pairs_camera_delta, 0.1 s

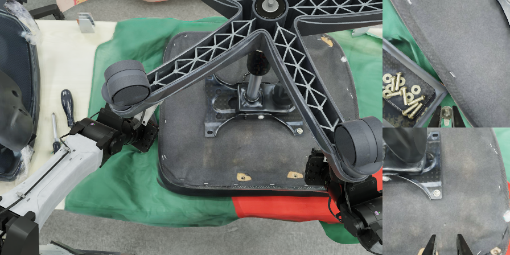R 291 57 781, 4 -38 93, 100 5 -2, 24. L -100 -1 867, 34 -7 94, 81 52 -26, 13. Camera 909, 0 -33 -94

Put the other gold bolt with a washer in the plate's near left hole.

R: position x=-1 y=+1 z=-2 rotation rx=+0.1 ry=-0.3 rz=-0.2 grip=-1 | L: position x=+39 y=-21 z=-32 rotation rx=+13.7 ry=+12.6 rz=+2.8 grip=-7
